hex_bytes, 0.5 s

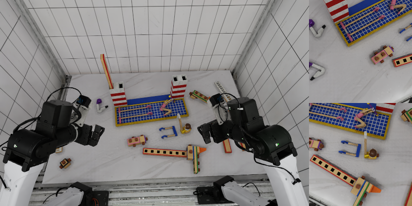R 207 599 303, -29 78 56, 91 3 42, 94. L -231 595 293, 24 78 58, 94 -2 -35, 94. Camera 933, 0 83 55, 100 0 0

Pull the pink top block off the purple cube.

83F66D85F8C57F06FE00081A98787C73B7FD8ED000
